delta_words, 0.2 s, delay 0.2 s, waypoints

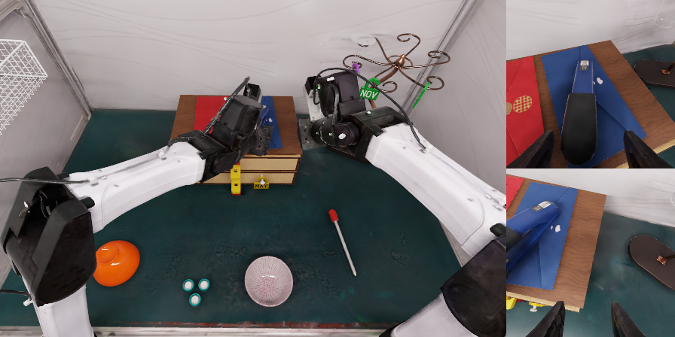R 153 462 471, -11 70 70, 97 -6 22, 43. L 15 481 492, 27 50 82, 95 0 -31, 65. Camera 688, 3 79 61, 100 -3 0

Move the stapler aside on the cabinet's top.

R left 1 down 4 tipnear 1 tipright 1 open 1 L right 7 down 41 away 39 tipaway 1 ccw 1 open 1
